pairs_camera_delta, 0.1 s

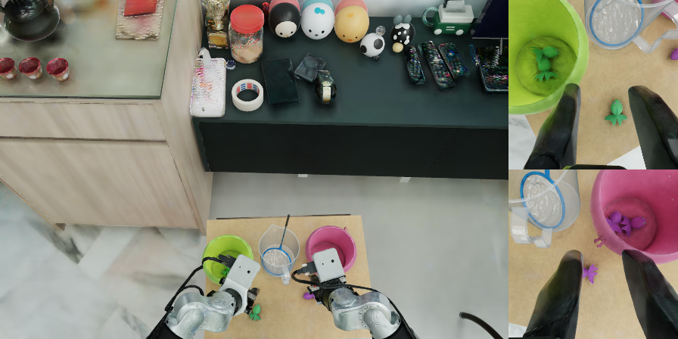R 144 231 992, -15 -17 97, 96 -26 11, 26. L -17 250 994, 30 -5 95, 87 42 -25, 34. Camera 1295, -2 -46 -89

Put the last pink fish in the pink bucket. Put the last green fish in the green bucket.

R: position x=+0 y=+13 z=+6 rotation rx=+0.5 ry=+0.0 rz=+0.7 grip=+25 | L: position x=+2 y=+11 z=+3 rotation rx=+0.2 ry=-0.9 rz=-0.6 grip=+1
